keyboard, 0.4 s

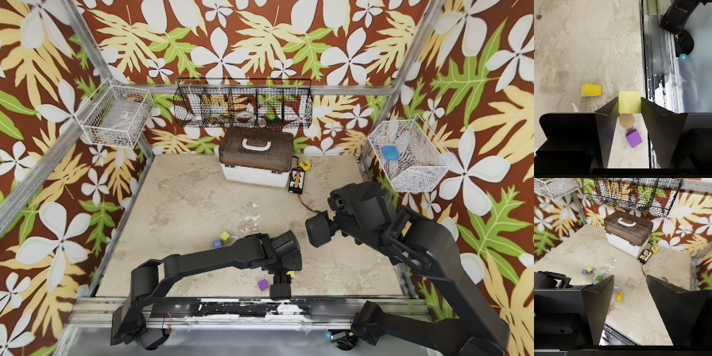R 151 493 293, -34 63 70, 90 1 43, 47. L 72 777 222, 48 88 0, -1 1 -100, 27. Camera 881, 0 78 63, 100 0 0

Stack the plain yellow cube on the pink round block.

R> x1 L> f10 w1 x6
